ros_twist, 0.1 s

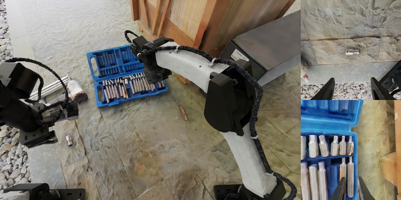R 461 -56 48, 39 -23 -89, 25 -90 35, 20. L 192 309 113, 0 -2 -100, -90 -44 1, 58. Camera 45 4 561, 50 -2 -86, -2 -100 1

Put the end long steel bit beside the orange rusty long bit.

right_twist: {linear: {x: 0.019, y: 0.006, z: 0.054}, angular: {x: 0.00, y: 0.00, z: 0.00}}
right_gripper: {position: 0.020}
left_twist: {linear: {x: 0.000, y: 0.000, z: 0.000}, angular: {x: 0.00, y: 0.00, z: 0.00}}
left_gripper: {position: 0.058}
